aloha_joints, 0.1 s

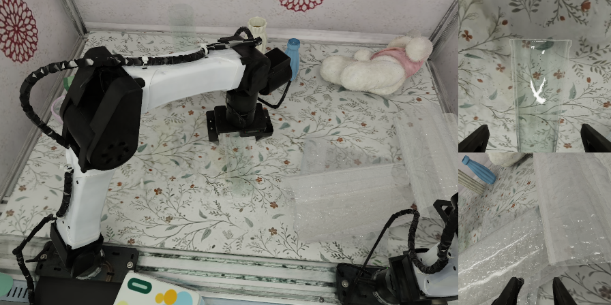R joints -86 77 37 -75 -50 -76, 137 -404 114, 75 33 -58, -8 -82 -57, 35. L joints -46 121 101 -70 -4 -59, 288 16 91, 6 4 -100, 21 -98 -3, 90. Camera -121 3 692, 52 4 -85, 8 -100 0
[-0.808, 2.109, 1.757, -1.215, -0.071, -1.030, 0.97, -1.495, 1.336, 0.647, -1.316, -0.869, -1.322, 0.38]

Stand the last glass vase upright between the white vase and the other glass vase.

[-0.763, 2.203, 1.799, -1.217, 0.048, -0.964, 0.99, -1.545, 1.232, 0.752, -1.538, -0.816, -1.424, 0.38]
